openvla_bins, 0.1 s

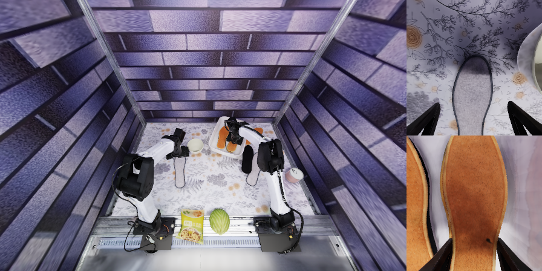R 235 47 946, 16 37 92, 91 29 -28, 59. L -163 134 840, -4 41 91, 99 -12 10, 94. Camera 798, 0 -64 -77

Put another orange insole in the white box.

128 129 129 129 128 128 150 128 128 128 128 128 128 254
